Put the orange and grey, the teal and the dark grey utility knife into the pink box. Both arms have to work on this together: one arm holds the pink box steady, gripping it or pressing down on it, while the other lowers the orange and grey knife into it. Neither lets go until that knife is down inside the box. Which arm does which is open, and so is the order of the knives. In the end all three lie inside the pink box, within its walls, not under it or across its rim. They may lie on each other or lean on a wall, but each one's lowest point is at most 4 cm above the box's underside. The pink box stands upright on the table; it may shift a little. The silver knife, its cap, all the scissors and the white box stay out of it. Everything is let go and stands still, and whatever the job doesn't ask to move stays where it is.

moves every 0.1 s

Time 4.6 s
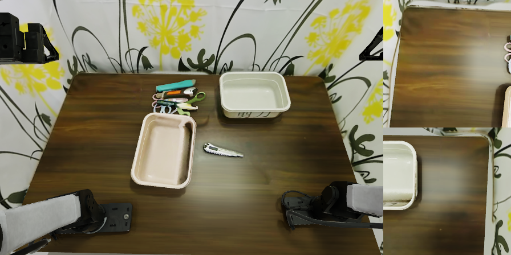C564 R603574330499590544600500502092 L425571323498587550600500504092

R487505494500495500495 L508506504499505501500
R474510487501491500495 L516512508497510502500
R465510483502487499500 L522515512497514503500
R462506481505486499495 L523516514497515504491
R463506481505487500495 L523516514497516504491
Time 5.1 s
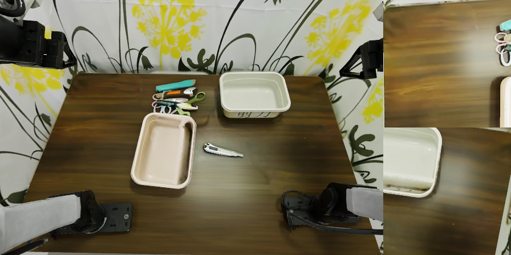C564 R591579324492590543598500518084 L432576326504589546600500490086

R464509481503488500500 L523516513498516504495
R464510482503488500494 L523516513498516505495
R464510483503488500495 L524516513498516505495
R466510483503489500500 L523516513497516505500
R466509483503489500495 L523517513497516504495
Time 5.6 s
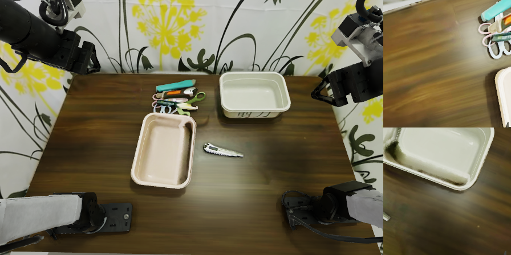C564 R577585317484590542593499537078 L441583330509591540596503472079

R466510482503490500495 L523517514497516504495
R466510483503490500500 L524516514498516504500
R467510483503491500494 L524516514498517504495
R467510484503491500495 L524516513498517504495
R468511484503491500500 L524517513498517504500
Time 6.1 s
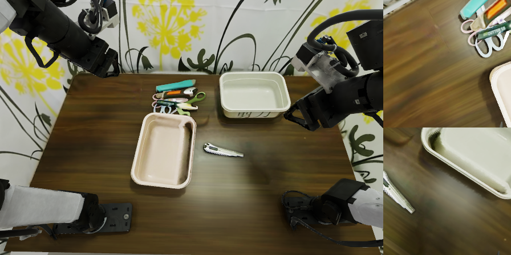C564 R559591308475589538582498558069 L451591336513594532587505451070

R468510484503491501495 L525516513498517504495
R468510483503491501495 L525515514498517504495
R467510483503491501500 L525514515498517504500
R467511484503491501494 L526511517500517503495
R466512485502490500494 L527507519502517503495
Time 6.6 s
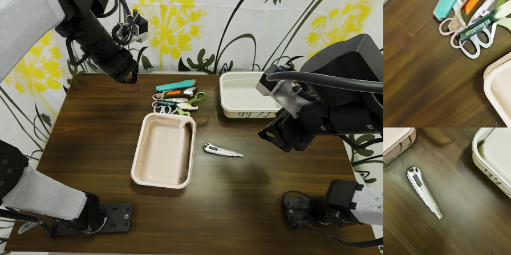C564 R546596300468588535570497571062 L459600339514597521576504435064

R466513485502490499500 L527505519502517502500
R465514484502490500495 L527506519502518502495
R465514483502489500495 L527507520501518502495
R466513483502489500500 L528507519501518502500
R466513483502489499495 L528508518500518502494
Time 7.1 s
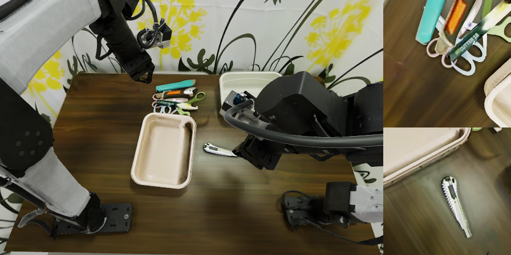C564 R529603292462588529554496584054 L469607345513598514559503419056

R465514483502488499495 L528509516500518502495
R465514483502488500500 L528509516500518501500
R465514482502487500495 L529509516499518501495
R465514481502486499495 L529509516499518501495
R465514481502485499500 L530510516499518501500
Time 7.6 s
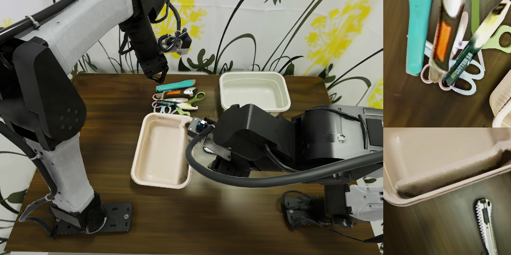C564 R515610285459588524540494592046 L479614350512599506541501409048

R462512480502485500494 L530511515499518501495
R460508479502484501494 L530511515499518501495
R460504480502484502500 L528510515500517500500
R467496485502488504500 L522506512501513499500
R471493487501489504495 L514500508502508499500
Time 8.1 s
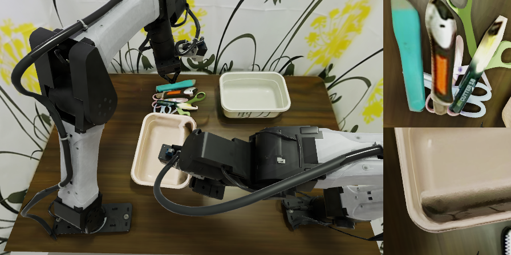C564 R504618278458589518524492597040 L487621355509600500523497403043

R472492488501490504495 L509496505502505498500
R471493488501491504500 L508494504502503498500
R474494488501491504500 L508496503502503498500
R477493489500492505500 L508496503502502498500
R479491491500493505500 L508497502
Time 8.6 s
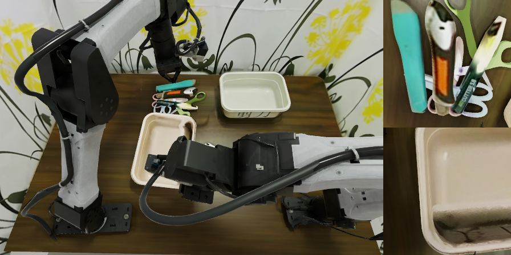C564 R498620276457589515516491598036 L487620355510600500521498402043

R481491491500494504500 L507497502
R480491491500494504500 L505498501
R480491491500494504500 L503500501
R481491491500494504500
R483490492500495505500
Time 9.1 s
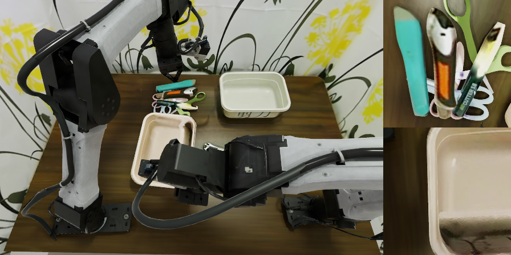C564 R495621274457589514512491599036 L489619356511599501520499402043

R485489494500496505500
R487489495500497504500
R488489495500497504500
R488489495500498504500
R489489495500498504500
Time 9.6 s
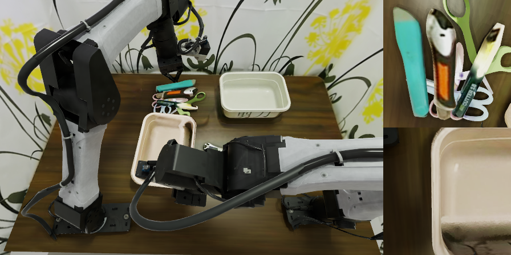C564 R493621274456589513511491599036 L489620356511599501520498402043

R491491496500498503500
R494495497
R497498499
hold
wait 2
R499508502 L502506499499500501500
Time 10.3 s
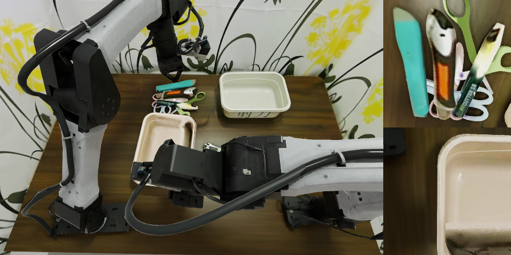C564 R491618273453587512509491599036 L489620356511599501520498402043

R498515503500500499500 L503513497
R497527505 L506527498499498501500
R498537506500501496500 L506540497497496502500
R503536506499501495500 L502536494496495502500
R507538506499501494500 L501538494496494502500
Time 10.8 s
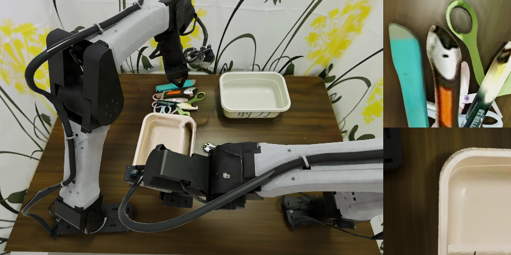C564 R486624273450586512508491599036 L493628357512599502520500402043

R506534506500501496500 L501539495496494502500
R508530505500501495500 L500533493496495503500
R511529505499501494500 L498532492496496503500
R510525505500502496500 L497528493497497502500
R510523505500502496500 L496526494497497502500
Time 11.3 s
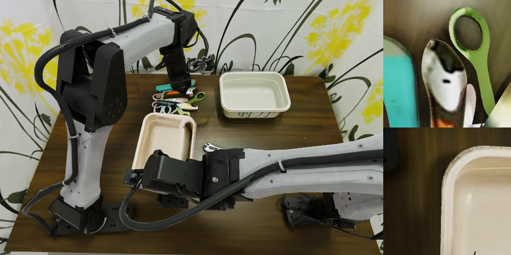C564 R483632273450586512508491599036 L495639358512599503523500403043

R512521505499502495500 L495521493496498503500
R512518505499502495500 L495520493497498503500
R511516505500502496500 L496519494497498502500
R511516506500502496500 L496519493497498502500
R512516505500502496500 L496518493497498503500
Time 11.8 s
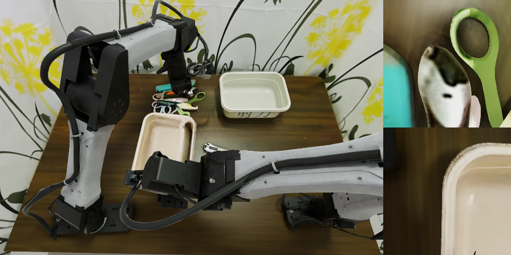C564 R483634273450586511507491599036 L495643358512599502523500403043

R512515504500501496500 L496517493497498503500
R511513503500501497500 L496516493497498502500
R511512503500501496500 L494513495498497502500
R512512504500501496500 L492511496498497502500
R512512504500502496500 L492510496498497502500
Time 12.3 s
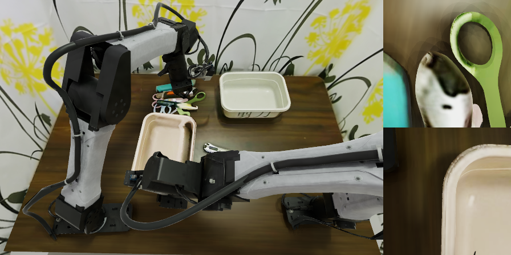C564 R482634273449585512507491599036 L496644358512599503523500403043

R512512504500502496500 L492509496498497502500
R512513505499502496500 L492509495498497502500
R512512505499502496500 L492509495498497502500
R509510503499501497500 L492509495497497502500
R506506503 L492508495498498502500
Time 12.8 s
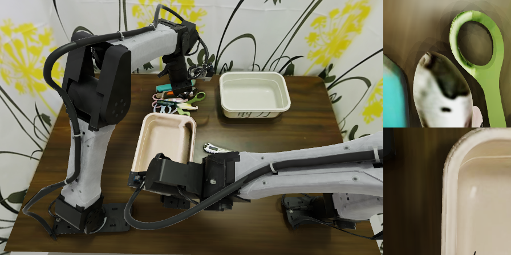C564 R485637273452587511507491599036 L495646357512599502524499403043

R504503503 L493506497498498502500
R502501502 L494504498
L496501500
L497501499
L498501499
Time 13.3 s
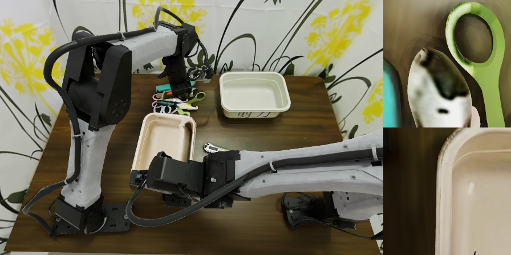C564 R485637274452587511508491599036 L495647357511599501525499403043

L498501499
hold
hold
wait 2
R500500500501500500463 L500500500500500500460
R500500500501500500463 L500500500500500500460
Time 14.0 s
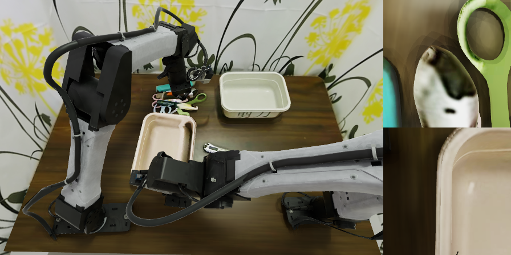C564 R485637274452587512508491599008 L494647357510599501525499403037

R500500500500500500488 L500500500500500500465
L500500500500500500465
L500500500500500500465
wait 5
L501494501
L501489502501500499490
L502475504502499499490
L503462506504498498490
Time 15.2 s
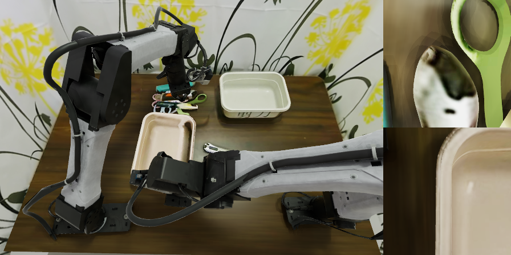C564 R485637274453587512508490599003 L493646354508600497525495403037

L506448508507490496490
L508437510510483494490
L505431502511477494490
L503428497512474494490
L500438488511473494490
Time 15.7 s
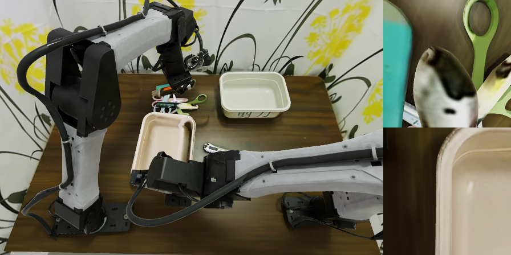C564 R485637274453587512508490599003 L492631353510599503547498412037

L497455478508472496490
L497470474505472497490
L498476476506472497490
L496478473507472496490
L495478469508471496490
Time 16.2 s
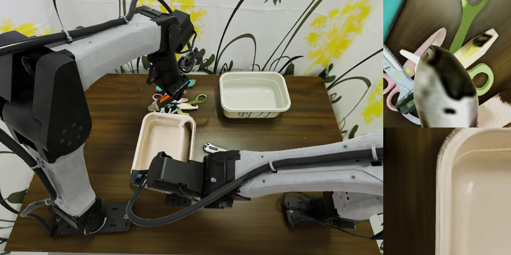C564 R485637274453587512508490599003 L489627340508599508574500432036

L493479465507471496490
L493481465507471496490
L496483478507479496490
L496485478507479497490
L494487474507477497490
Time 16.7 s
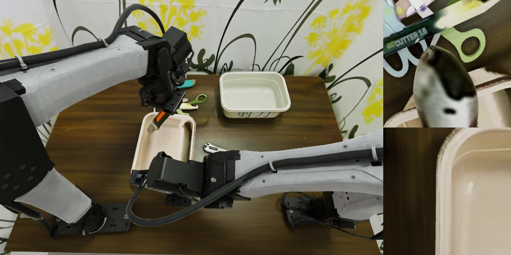C564 R485637274453587512508490599003 L485626325504599512590501457036

L496486478507482497490
L496484478508480496490
L494486475508477496490
L491489466507477497490
L491490465508478496490
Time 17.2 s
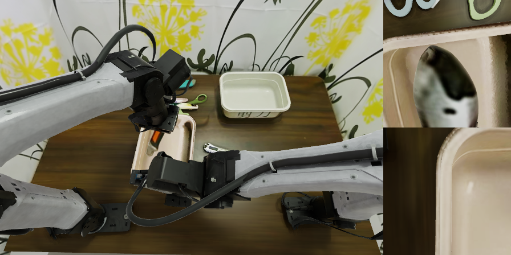C564 R485637274453587512508490599003 L481625311501599515598502480036

L494490477507483497490
L495503484506488498490
L495517488505493499490
L495519488504497499490
L498521494503498499490
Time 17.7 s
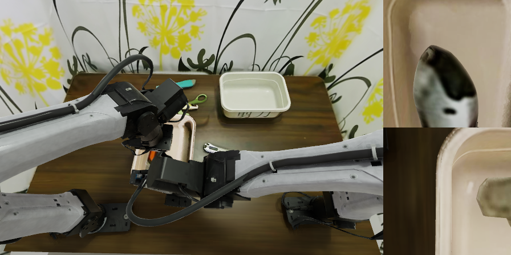C564 R485637274453587512508491599003 L478632302499599516600503492036

L503522502504499499490
L503524503503500500490
L501517502
L501514501
L504512504504501500490
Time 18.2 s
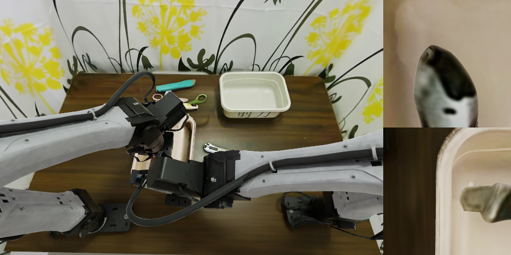C564 R485637274453587512508491599003 L478642302499599517600502493036

L503513503503501500490
L502511502
L502507503503500500490
L503506504503500500490
L503503504503501500490
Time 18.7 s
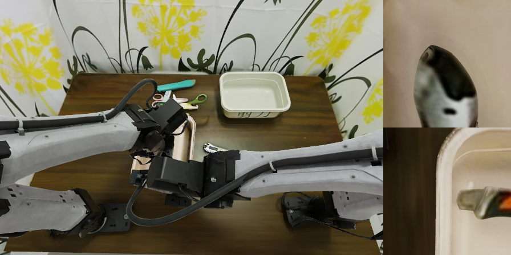C564 R485637274453587512508491599003 L478647302499599517600502493036

L505499506504501499490
L506496507504501498490
L506496506503501499490
L505496506503501499490
L505496505503501499490
L505496505503501499490
L505496505503501499490
L505496505503501499490
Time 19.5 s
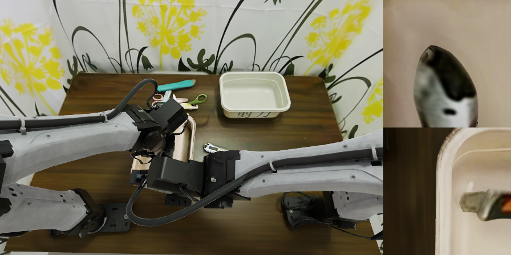C564 R485637274453587512508491599003 L478647303500598518600501493036

L504496505
L504496504
L503496504
L503496504
L503496504
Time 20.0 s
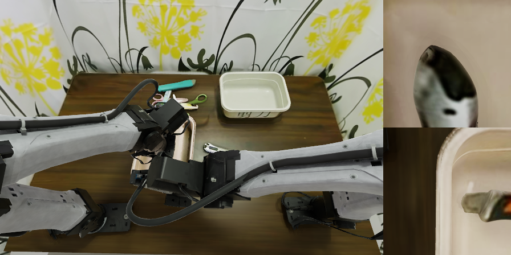C564 R485637274453587512508491599003 L479647303500598520600502493036

L503496503
L503496503
L503497502
L502498502
L501498501
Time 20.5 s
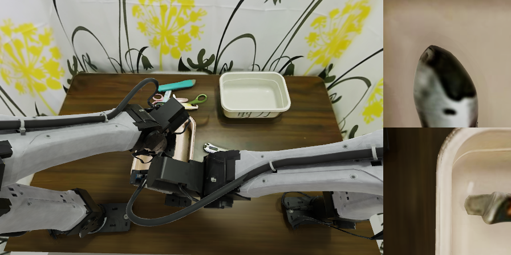C564 R485637274452587512508491599003 L479647304500598520600501493036

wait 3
L500499500500500500514
L500499500500500500510
L500499500500500500508
hold
L499501498
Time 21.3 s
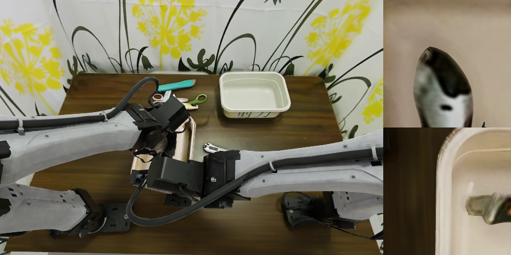C564 R485637274452587512508491599003 L480646305501598521600501493046

L499501498
R500500500501501500528 L501494501501500499500
R500500500501501500528 L504487504502500498500
R501500505503501499517 L505476505503500497500
R501500511507501499500 L505468505503500497500
R500492512507501500500 L503462503502500498500
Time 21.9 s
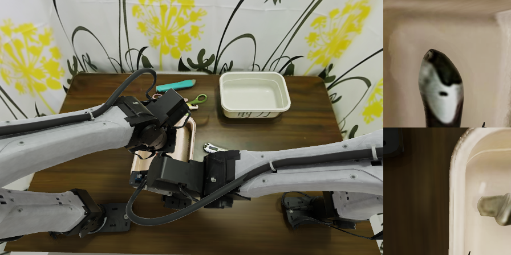C564 R485637271452588506507497600029 L480638305503597523600499493046

R499486510507501501500 L502459502
R497484509507501502500 L502470502
R494467510507501504500 L503465508
R493451510507501506500 L501458511501501499500
R498439515507503508500 L502467514501508499500
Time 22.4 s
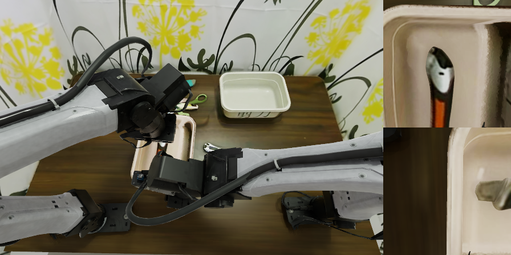C564 R488634271456590506508497600029 L482621307504597525600498491046

R504435519507505509500 L501485514501515500500
R505449518506505508500 L497500507498514502500
R513465523506507506500 L499505506496515503500
R524476525505510504500 L501507508496515502500
R536482527505512502500 L502509510495516502500
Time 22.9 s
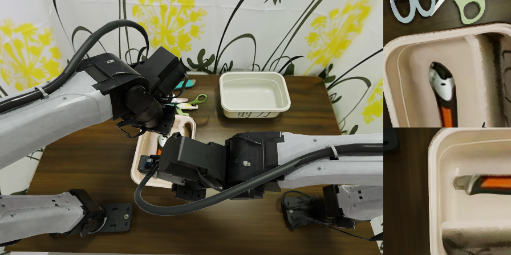C564 R494622276452587509513496599029 L481618311507597525596500474046

R532488523505510501500 L501510508495513502500
R532489524505511501500 L503507510496513501500
R536490525504511501500 L504505513497514500500
R542489528504513501500 L505504515498516499500
R529488522505510501500 L504505511498513499500
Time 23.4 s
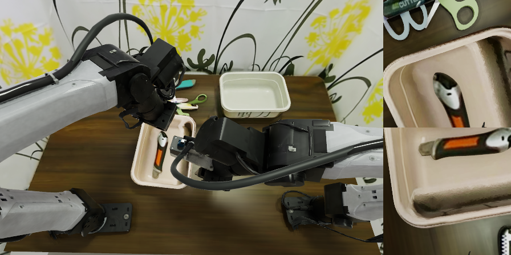C564 R508619283454587515526497597029 L482619315508597522590502457046

R529489521505510501500 L504505511497514499500
R534491522504510500500 L505504513497515499500
R542490526504512500500 L505505516497516499500
R529489521505509501500 L504505511497513499500
R529490519505508501500 L504505511498513499500
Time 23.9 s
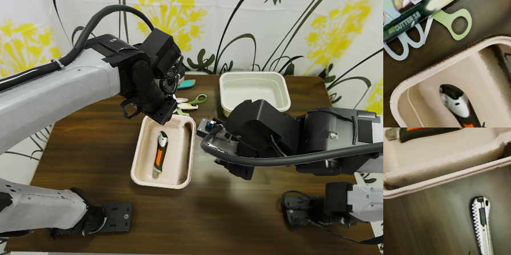C564 R520616289455587521537497593029 L482618320511597520582502442046

R535492520504509500500 L504505512498514499500
R542491523503511499500 L504505515498516499500
R529491518504507500500 L504506511497512499500
R528492517504506500500 L504506511497513499500
R534494517503506499500 L504505512497514499500
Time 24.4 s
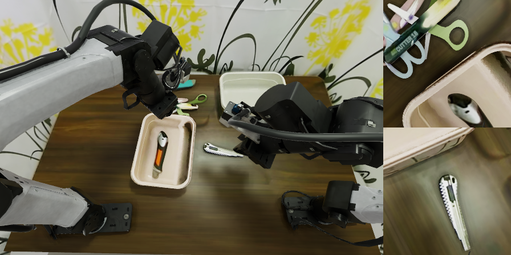C564 R532614295458587526549497587029 L483618324514597519572503431046

R541491520504508499500 L503506514497516499500
R528491515505504500500 L502507509496513499500
R528493514504504499500 L503507509496514499500
R534496516502505497500 L503507510496515499500
R539496519502507497500 L503507513496516499500
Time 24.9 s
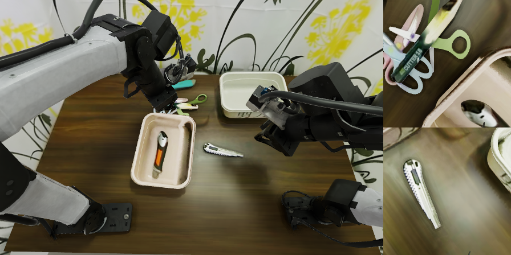C564 R545611302462587531560498580029 L484617329516597517559504419046

R532496517502505498500 L503508515496520499500
R526496513502502498500 L504508517496523499500
R516497508502499498500 L504508519496526499500
R508495504503498498500 L505508519496527499500
R503495503504497498500 L505508520496527498500
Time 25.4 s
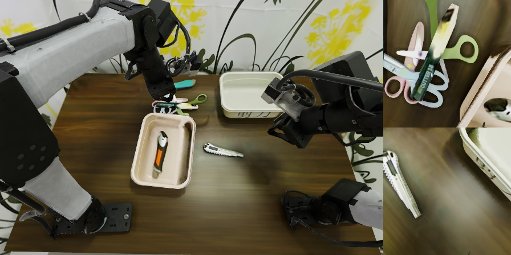C564 R555612307465588531565499576029 L485617337518598509532503405046

R503495503504498498500 L505508519497526498500
R503494504504499498500 L504508513497520497500
R503494504504499499500 L504509510496518497500
R503494504504499499500 L503509509496517497500
R503495504503500499500 L503511510496516498500
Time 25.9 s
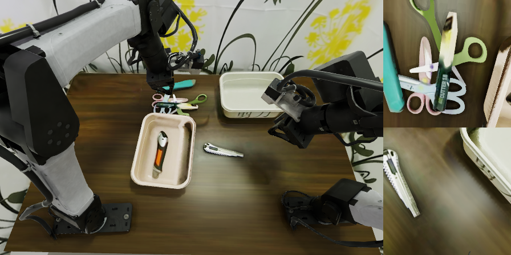C564 R555611307465588532564498577029 L486617343519598504506503400046

R502496503 L502511508495513498500
R501496503 L502510507495512498500
R501496502 L502510508495511497500
R500497502 L503511509495512497500
L502511507495509497500
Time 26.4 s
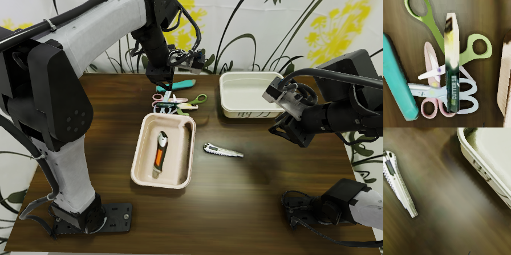C564 R555610307465588533564497577029 L487617346519598500490502401046

L501512504496506497500
L501511501496502497500
L500510500495500497500
L500510499495499497500
L500510500495499497500
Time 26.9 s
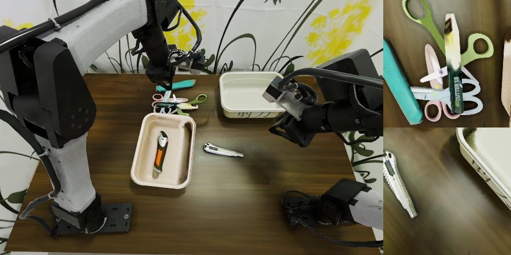C564 R555610307465588533564496577029 L487618347520598499486501401046

L500509499495499498500
L501507499497500499500
L501502500
L501499500
hold
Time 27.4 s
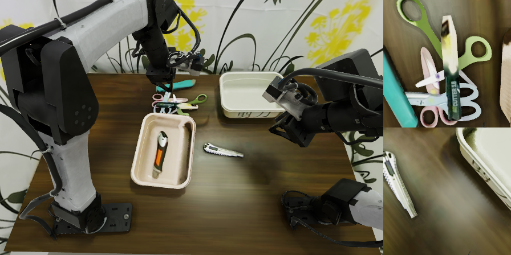C564 R555610307465588533564496577029 L487620347521598495486498401046

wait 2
L499504497500499500500
L498510495500498500500
L498521491500495499500
L497528487500493498500
L500530486499493498500
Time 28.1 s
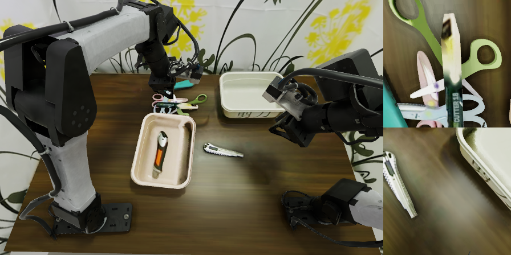C564 R555610307465588533564496577029 L487630346522597497489499401046

L503528487499494498500
L503518489499495499500
L503517489498496500500
L504517491498497500500
L505519490
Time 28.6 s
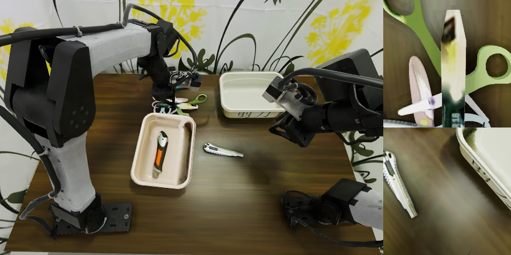C564 R555610307465588533564496577029 L488638346524597499494500400046

L505519489497499501500
L505520488496500501500
L505521488496500502500
L505521487495500502500
L504519487496500502500
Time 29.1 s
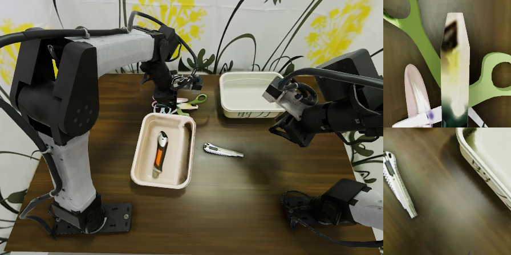C564 R555610307465588533564496577029 L489642346524597499494500400046

L504517488496499502500
L503516488496499501500
L503514491497499501500
L502511492
L501510492
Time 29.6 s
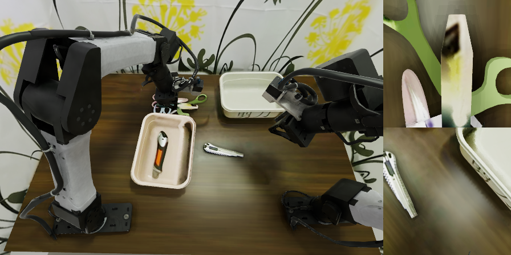C564 R555610307465588533564496577029 L489644346524597498494500400046

L501509492
L502508492
L502507492
L502507492
L502507492
L501506493
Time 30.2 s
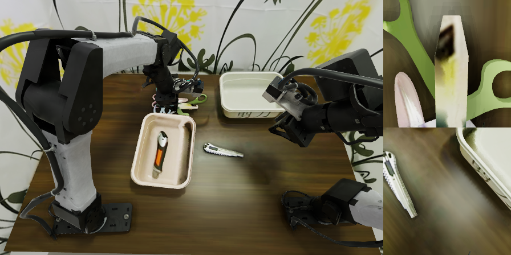C564 R555610307465588533564496577029 L489645345524597497495498400046

L500504496
L500502498
hold
hold
hold
